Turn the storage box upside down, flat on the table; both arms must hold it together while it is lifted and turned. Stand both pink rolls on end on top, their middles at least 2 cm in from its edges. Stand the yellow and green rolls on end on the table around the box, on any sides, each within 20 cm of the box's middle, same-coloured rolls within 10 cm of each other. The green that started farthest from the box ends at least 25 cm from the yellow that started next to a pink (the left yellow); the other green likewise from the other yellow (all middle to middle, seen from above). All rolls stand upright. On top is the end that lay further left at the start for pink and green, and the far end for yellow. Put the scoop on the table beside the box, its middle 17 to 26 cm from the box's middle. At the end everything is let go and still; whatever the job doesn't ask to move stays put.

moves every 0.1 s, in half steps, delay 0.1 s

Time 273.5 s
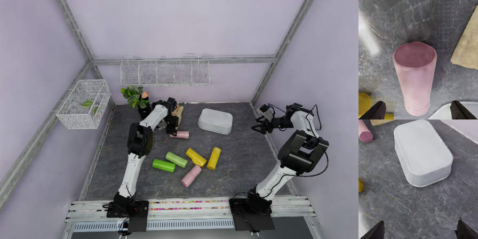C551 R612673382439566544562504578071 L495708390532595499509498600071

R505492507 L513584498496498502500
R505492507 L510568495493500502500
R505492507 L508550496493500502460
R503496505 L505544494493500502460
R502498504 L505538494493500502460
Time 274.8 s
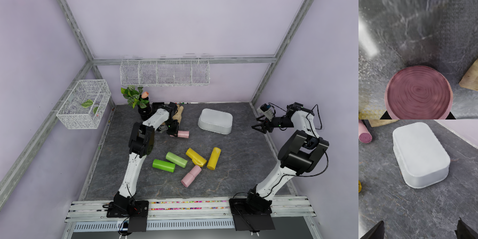C551 R612672383440565546562502579071 L496714389531595499509499600039

L495420475488500505490
L516402487509522502490
L535398496529544503490
L548414512550560500490
L562418529566570496490
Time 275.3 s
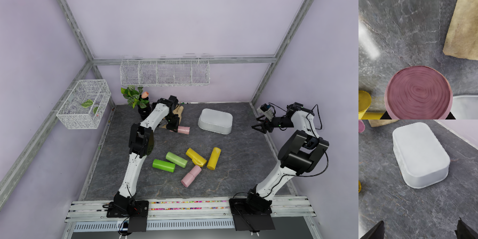C551 R612672383440565546562502579071 L498699390529596503522490597039

L562418535574572497490
L556422539576570497490
L554424538577568499490
L553424537577568502490
L559418539580566505490
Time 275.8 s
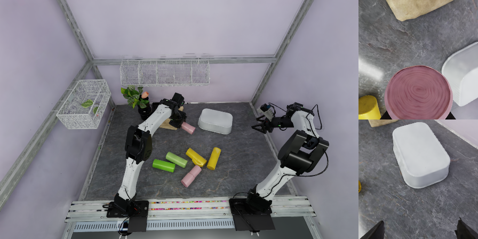C551 R612672383440565546562502579071 L507688392536590524558459570039

L566414540581566506490
L570412541583564507490
L570410544584562509490
L572410545586560513490
L573408547588558514490
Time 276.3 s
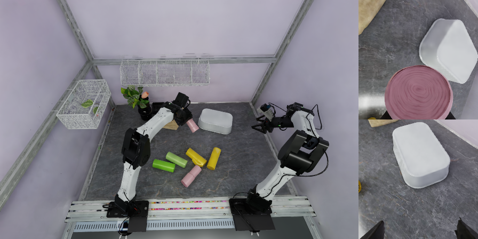C551 R612672383440565546562502579071 L517679396543580542580445523039

L578428550588556517490
L581446553587554519490
L586430560592550518490
L592412568598546518490
L595420573601542517490
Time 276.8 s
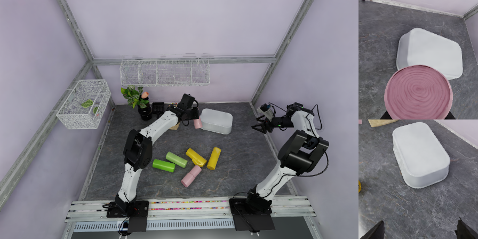C551 R612672383440565546562502579071 L529670401551564558586457472039

L597434574600538522490
L604456578596534523490
L610464580594530525490
L610500578571526521490
L605534571547520519490
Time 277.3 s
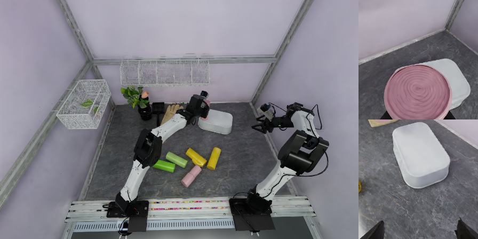C551 R612672383440565546562502579071 L547670413557544569579493440039

L578546556531512503490
L551554538523508491490
L524552521515504489490
L520534517517502486490
L521524512517502486490
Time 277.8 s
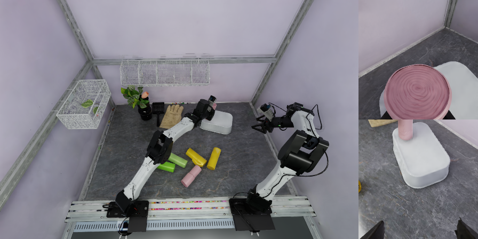C551 R612672383440565546562502579071 L555681419559540570577500436039

L516538509513502490490
L515532504508502494490
L512524502505504497490
L510524501
L510524501
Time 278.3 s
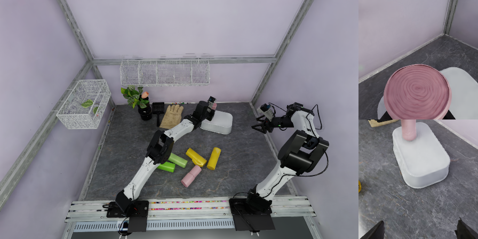C551 R612672383440565546562502579071 L556681420560535572577500436039

L510524501
L510524501
L510524501
L510524501
L508524499
L507522498
L507522498
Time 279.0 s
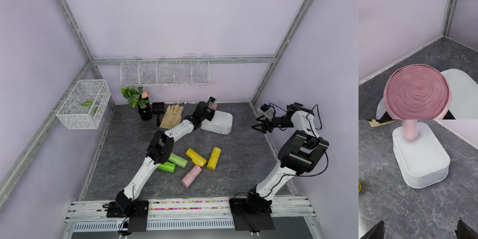C551 R612672383440565546562502579071 L556681420561532572576501435039

L504522498
L504522498
L505522497
L505522497
L505522497
L504522498
L504522498
L504522498
L504522498
L504522498
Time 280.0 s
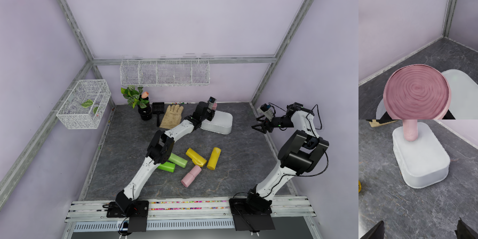C551 R612672383440565546562502579071 L557681420561532572576501435039

L503522497
L503522497
L503522497
L503522497
L503522497
L503522497
L501520498
L501520498495500503490
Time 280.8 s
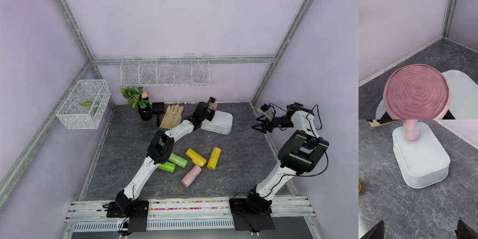C551 R612672383440565546562502579071 L557682420562531572576501435039

L498520499495500503490
L498520499495500503490
L498520499493500505490
L500520497493500505540
L500520497495500503540
L498518499495500503539
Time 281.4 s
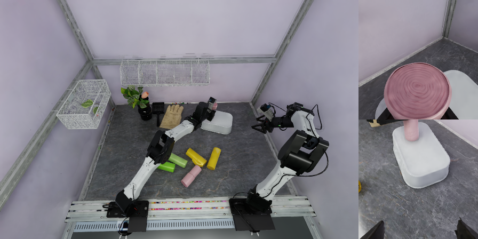C551 R612672383440565546562502579071 L557685420561533572576501435076

L497498500497498500506
L499478502
L499468502
L500466503
L500466503504498495500
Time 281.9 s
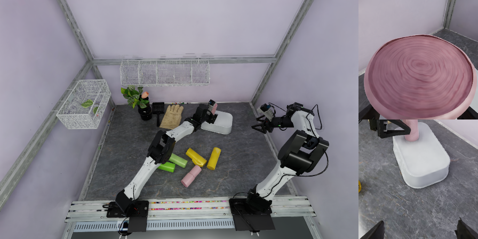C551 R612672383440565546562502579071 L557689420561537570576501434082

L500460503504498495500
L499452504504498495500
L499448504504498495500
L499442504507498495500
R494502498501500498500 L497422500511498491500
R485502496504498495500 L494408498513498488500
R459512468491494492500 L477390478516498487500
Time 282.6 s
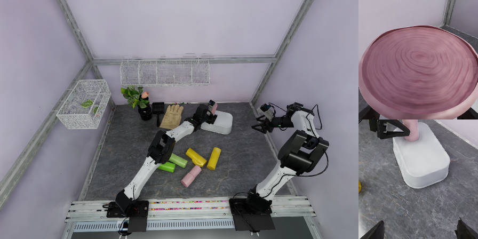C551 R612673383440565546562502579071 L556691419560539570576501434082

R436518440479492488500 L461362459519500484500
R406516410467486477500 L438324437512498479500
R389512390459480465500 L426292427508496472500
R387516383457472458500 L409326409479486472500
R393522382456468452500 L395382401451478474500
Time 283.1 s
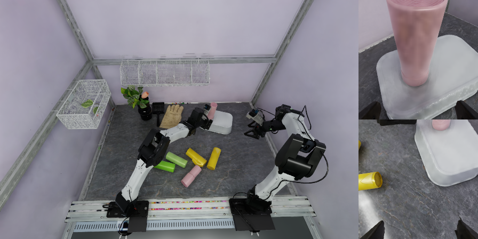C551 R593676370443578526551509585071 L544684404560546566576495435082

R401528385462464449500 L391434400430470477500
R407530387467460446500 L391474397417464480500
R413526392476454445500 L395486395416460484500
R419522397484450445500 L396484391419456484500
R424528404489446446500 L398474392424452485500
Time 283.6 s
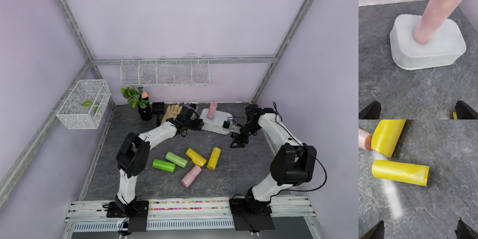C551 R566681350466594493518514597071 L523681383551571548586461466082

R429534408490444444500 L396470393426450485500
R429526423501442446500 L397472396429446487495
R427518435510440448500 L396480393430442490495
R426520442519440450500 L399486393433440493495
R423518448525440453500 L401488395433438495500
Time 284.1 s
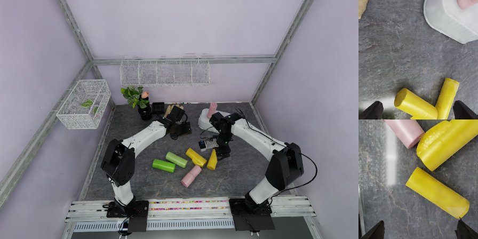C551 R547685335495599486480513597071 L507682368543585531587452510076

R415520452535440456500 L402490399434436497500
R407522461541442461500 L404490400436432498500
R402526458546444468500 L407494403438430499500
R396528462548448475500 L411496404439430501500
R406528462543456484500 L417498409439428503500
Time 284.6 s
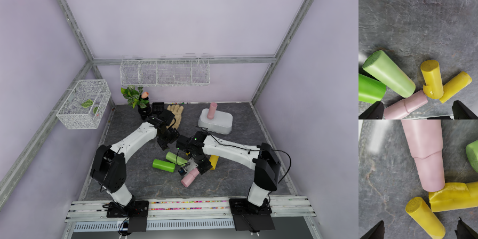C551 R522693319519598510437505578071 L489687351534594507571469564075

R412530465536462489500 L420500411441426505500
R443530478524476494500 L422506415445426506500
R464532487514484496500 L422510418448426506500
R491526498508494496500 L430516438463436503500
R509522505507498495500 L440520459480444499500
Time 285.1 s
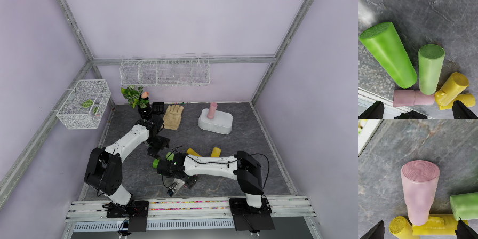C551 R512699313520596519426502568071 L476693340531595491540495591075

R518508507505500494500 L454518474494464500500
R522496505505500494500 L464512487506478502500
R515492504505500494500 L481504494507492504500
R516492506507500495500 L487502494505496504500
R516492506507498495500 L490490494
